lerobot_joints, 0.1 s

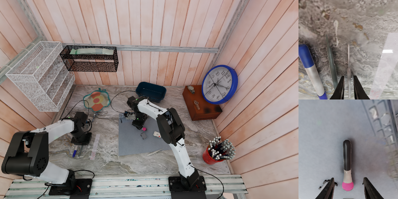R joints 37 130 104 -65 0 -28, 346 -47 32, -2 -2 -100, 90 -43 -1, 48. L joints -3 89 45 -46 0 -2, 228 293 17, -3 0 -100, -1 -100 0, 16. Camera -105 -59 853, 64 -5 -77, -3 -100 4
{"right_j1.pos": 36.9, "right_j2.pos": 130.2, "right_j3.pos": 104.3, "right_j4.pos": -65.5, "right_j5.pos": 0.4, "right_j6.pos": -28.0, "right_grip.pos": 53, "left_j1.pos": -2.6, "left_j2.pos": 89.4, "left_j3.pos": 44.8, "left_j4.pos": -46.5, "left_j5.pos": 0.2, "left_j6.pos": -2.1, "left_grip.pos": 17}

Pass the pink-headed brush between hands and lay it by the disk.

{"right_j1.pos": 37.0, "right_j2.pos": 130.7, "right_j3.pos": 102.0, "right_j4.pos": -62.3, "right_j5.pos": 0.2, "right_j6.pos": -27.8, "right_grip.pos": 53, "left_j1.pos": -2.7, "left_j2.pos": 87.4, "left_j3.pos": 47.6, "left_j4.pos": -51.0, "left_j5.pos": 0.2, "left_j6.pos": -2.1, "left_grip.pos": 17}
